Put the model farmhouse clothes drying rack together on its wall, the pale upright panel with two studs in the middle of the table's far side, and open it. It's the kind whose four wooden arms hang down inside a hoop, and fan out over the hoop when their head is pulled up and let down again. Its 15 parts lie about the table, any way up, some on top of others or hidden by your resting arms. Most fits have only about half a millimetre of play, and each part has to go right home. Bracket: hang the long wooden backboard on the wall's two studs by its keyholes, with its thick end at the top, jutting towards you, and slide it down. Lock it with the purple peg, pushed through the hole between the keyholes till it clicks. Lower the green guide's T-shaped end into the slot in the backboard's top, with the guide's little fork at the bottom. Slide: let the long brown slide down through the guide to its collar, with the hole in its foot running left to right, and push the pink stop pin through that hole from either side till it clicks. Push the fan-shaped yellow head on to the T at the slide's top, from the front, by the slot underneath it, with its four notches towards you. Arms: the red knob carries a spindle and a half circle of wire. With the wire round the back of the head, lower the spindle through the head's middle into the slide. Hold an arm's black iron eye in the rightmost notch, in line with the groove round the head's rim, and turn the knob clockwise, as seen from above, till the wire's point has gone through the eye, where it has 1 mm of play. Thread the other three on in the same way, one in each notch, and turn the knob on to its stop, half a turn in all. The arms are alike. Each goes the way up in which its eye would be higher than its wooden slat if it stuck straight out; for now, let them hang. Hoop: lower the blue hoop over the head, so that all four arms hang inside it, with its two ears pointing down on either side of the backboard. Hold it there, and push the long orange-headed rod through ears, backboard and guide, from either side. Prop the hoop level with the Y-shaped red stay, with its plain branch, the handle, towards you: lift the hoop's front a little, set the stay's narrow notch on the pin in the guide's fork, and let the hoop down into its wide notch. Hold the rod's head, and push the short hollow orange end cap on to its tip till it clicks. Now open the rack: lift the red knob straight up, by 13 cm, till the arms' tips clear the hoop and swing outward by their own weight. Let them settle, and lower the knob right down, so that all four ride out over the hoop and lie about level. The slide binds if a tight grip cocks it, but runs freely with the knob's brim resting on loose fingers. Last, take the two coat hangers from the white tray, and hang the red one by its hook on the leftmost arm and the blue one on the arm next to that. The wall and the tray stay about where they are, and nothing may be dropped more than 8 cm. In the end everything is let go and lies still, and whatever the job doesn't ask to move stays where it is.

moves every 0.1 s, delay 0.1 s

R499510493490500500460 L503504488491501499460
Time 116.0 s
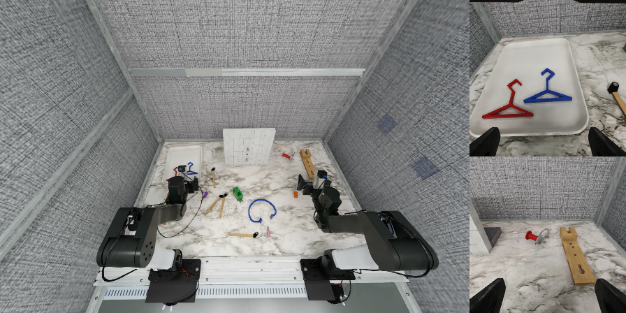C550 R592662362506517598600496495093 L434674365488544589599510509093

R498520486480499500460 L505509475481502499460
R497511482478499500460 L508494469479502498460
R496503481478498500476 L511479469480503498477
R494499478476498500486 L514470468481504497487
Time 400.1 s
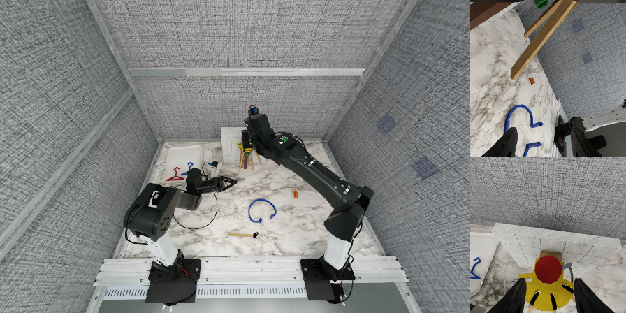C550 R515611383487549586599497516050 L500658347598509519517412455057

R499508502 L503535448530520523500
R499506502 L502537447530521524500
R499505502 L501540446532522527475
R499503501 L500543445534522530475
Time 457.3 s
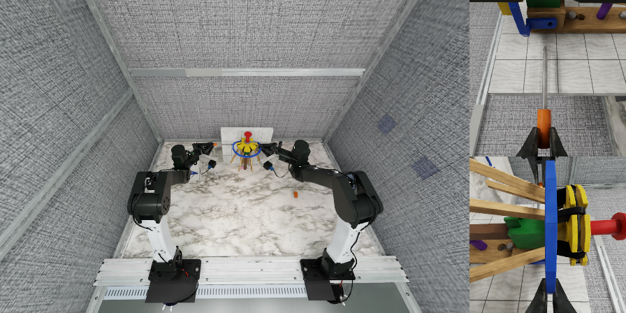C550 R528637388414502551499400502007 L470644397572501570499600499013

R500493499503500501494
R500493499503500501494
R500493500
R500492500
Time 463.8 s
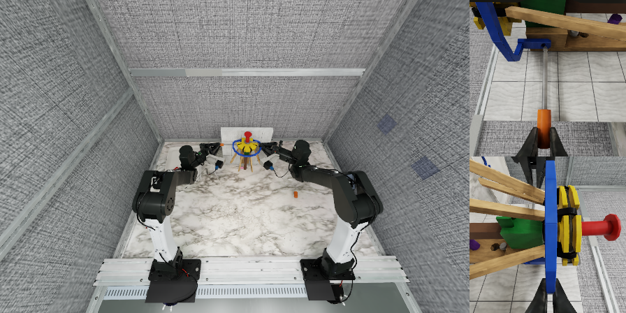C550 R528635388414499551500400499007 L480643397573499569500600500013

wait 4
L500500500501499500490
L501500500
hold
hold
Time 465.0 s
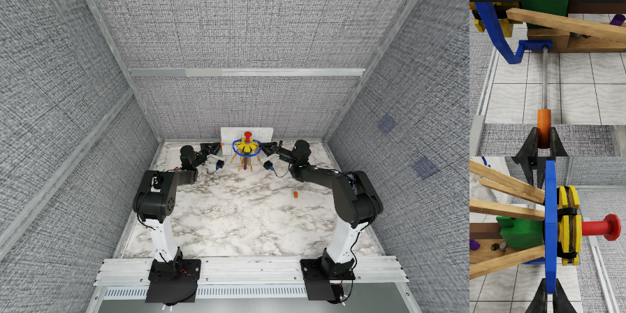C550 R528635388414499551500400499007 L480643397572499569500600501013

L502502500
L504502499
L503502499
L502502500
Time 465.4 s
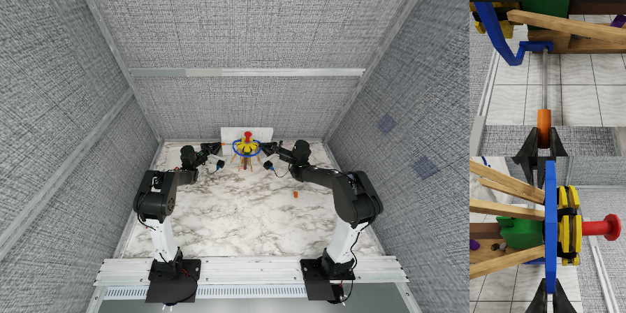C550 R528635388414499551500400499007 L481643397572499569500600502013

L501502499
L501502499
L501502499
L501502499
L501502499
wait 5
L504501500
L508501500
L510501500500499501490
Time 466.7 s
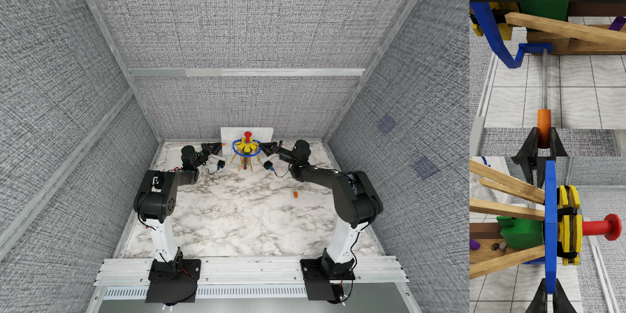C550 R528635388414499551500400499007 L482643397572499569500600502013

L509501500
L506500500
L503501501
hold
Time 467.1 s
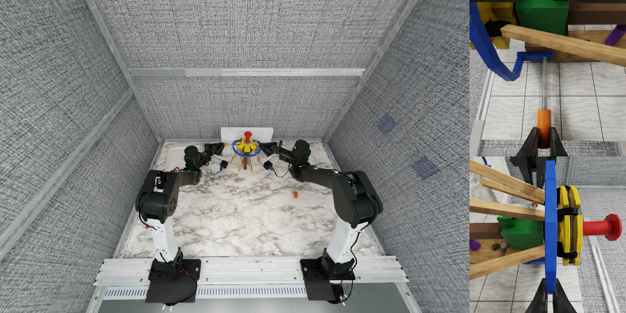C550 R528635388414499551500400499007 L485643396572499570500600502013

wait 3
L504501500
L509501501
L512500500
L514501501
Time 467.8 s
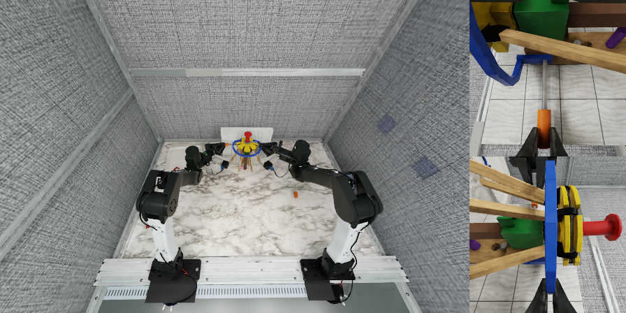C550 R528635388414499551500400499007 L486643396571499570500600502013

L514501502
L514501502
L511501502
L506501502
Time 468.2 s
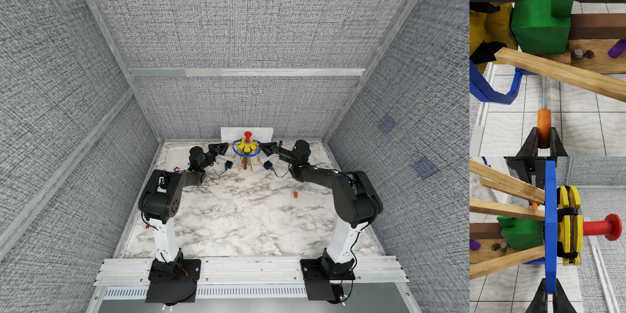C550 R528635388414499551500400499007 L490643396571499571499600503013

L503501502
L502501502
L502501502
L501501502
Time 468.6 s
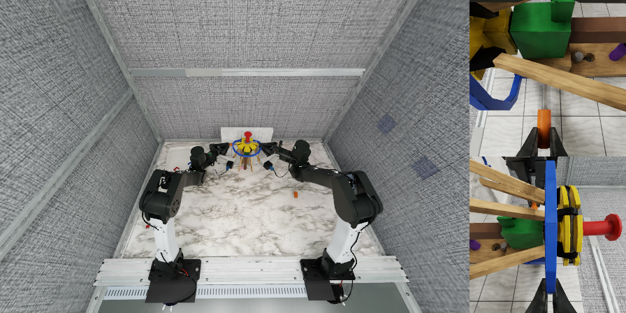C550 R528635388414499551500400499007 L491643396571499571499600503013

hold
hold
hold
hold
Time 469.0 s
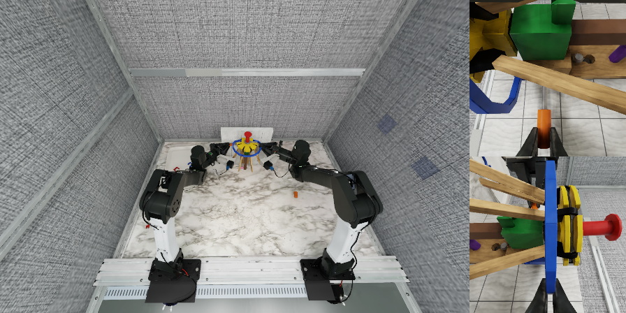C550 R528635388414499551500400499007 L492643396572499570499600502013

L499501500500499499514
L499501500500499499509
L499500500500499499507
L499498499
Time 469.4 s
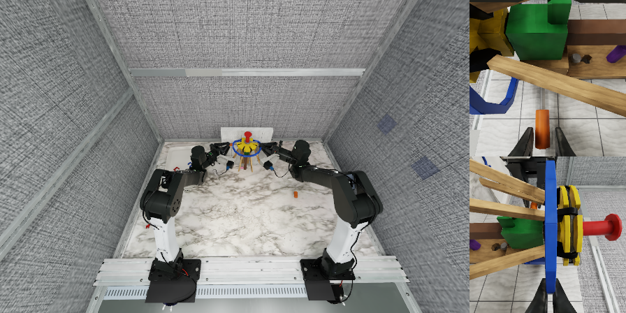C550 R528635388414499551500400499007 L492644397572500570499600501022

L499496499
L500496499
L500496499
L500496499
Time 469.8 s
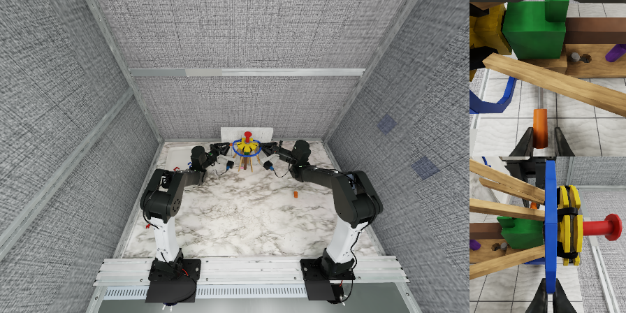C550 R528635388414499551500400499007 L491644397571500570499600501022

L500496498
L500497498
L500498498
L500498499
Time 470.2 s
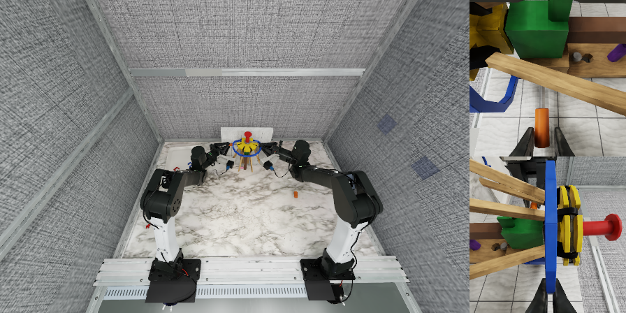C550 R528635388414499551500400499007 L491644397571499571500600501022

L500498499
L500498499
L500498499
L501498499
L500498499
L500498500
L500498500
L500497500
L503499496499510501500
L506501492498519501500
L503500495498523502500
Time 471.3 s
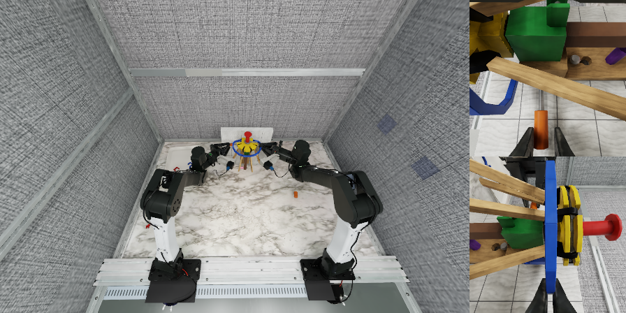C550 R528635388414499551500400499007 L492644396574499568500600501022

L496499502499523501500
L493506507497517502500
L492506508498512501500
L495506505498507501500
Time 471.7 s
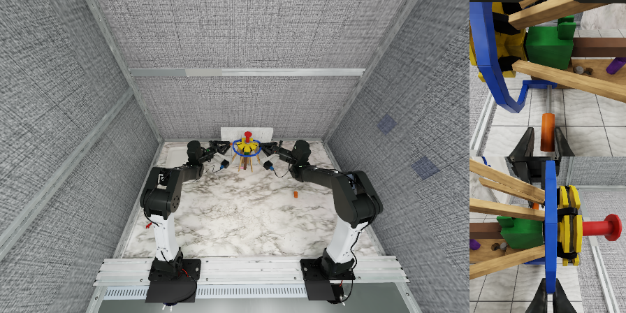C550 R528635388414499551500400499007 L492642395585499553500600501022

L497506504499504501500
L497506505
L497506505
L497506505
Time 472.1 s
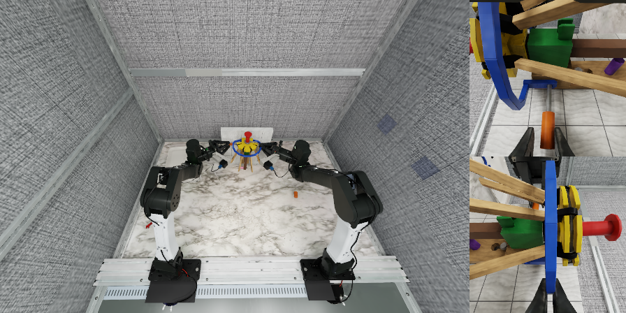C550 R528635388414499551500400499007 L492642395587500550500600501022

L497506505
L497506505
L497506504
L498505503
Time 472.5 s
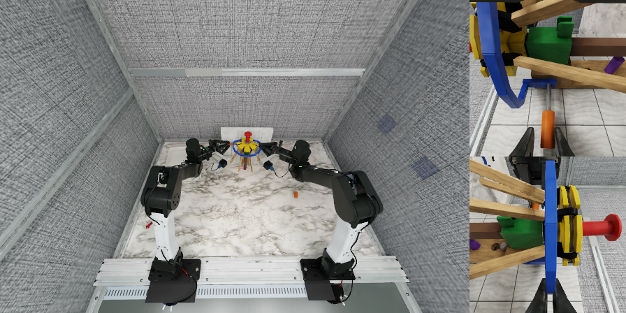C550 R528635388414499551500400499007 L492642396588500548500600501022

L499505501
L500504500
L500503500
L500502500
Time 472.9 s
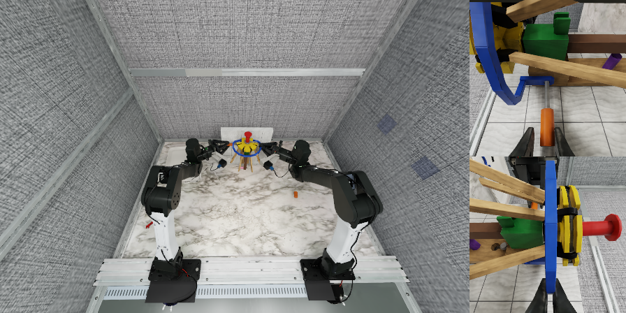C550 R528635388414499551500400499007 L491643397588500548499600501022

L500502500
hold
L500501500500500500478
L500501500500500500478
L500501500500500500488
L500500500500500500488
